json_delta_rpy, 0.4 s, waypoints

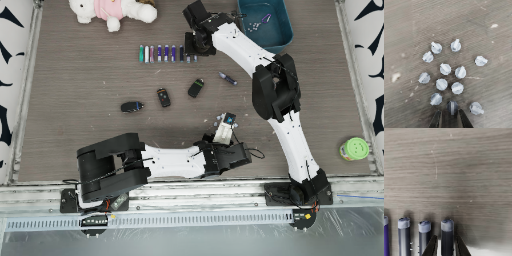R 499 -13 16, 34 16 -93, 0 -99 -17, 20. L 177 -78 14, 60 -21 -77, -37 -93 -3, 20. Camera -44 26 861, 29 -2 -96, -3 -100 1

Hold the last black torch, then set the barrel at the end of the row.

{"right": {"position": {"x": 2.8, "y": 2.8, "z": 76.3}, "rotation": {"roll": 4.1, "pitch": -5.6, "yaw": -0.5}}, "left": {"position": {"x": 2.2, "y": -9.8, "z": 57.3}, "rotation": {"roll": -7.6, "pitch": -1.0, "yaw": -0.5}}}
